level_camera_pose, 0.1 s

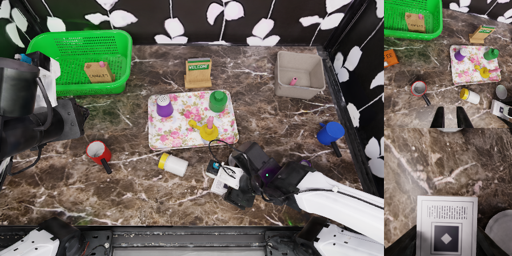R 115 683 159, -38 91 15, 37 0 93, 64. L -222 412 240, 16 75 64, 97 -24 5, 16. Camera 719, 1 89 45, 100 -1 0
R529671290462591515537500593064 L445603310516575564597476505016

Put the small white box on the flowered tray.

R528669290461591515537500593053
